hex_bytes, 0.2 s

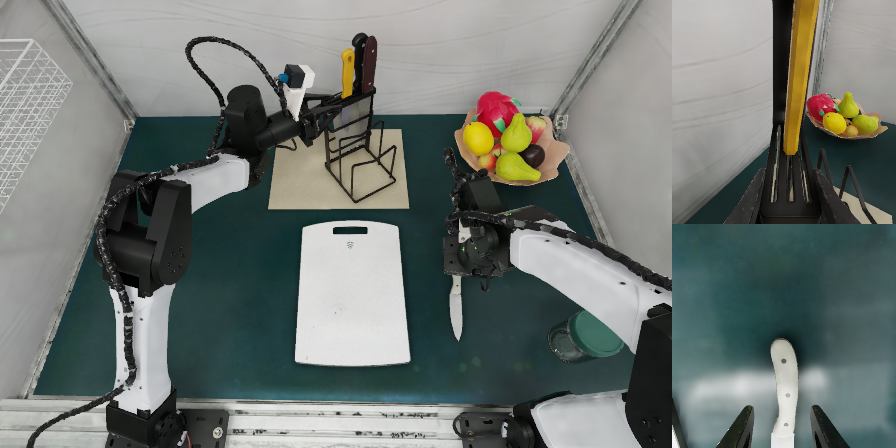R 224 664 285, 2 97 23, 99 1 -12, 39. L -23 508 573, 85 0 52, 52 0 -85, 32. Camera 712, -3 87 50, 100 3 0

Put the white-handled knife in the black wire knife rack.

7D88058997FB7F67FE90D800800800800800800FFF
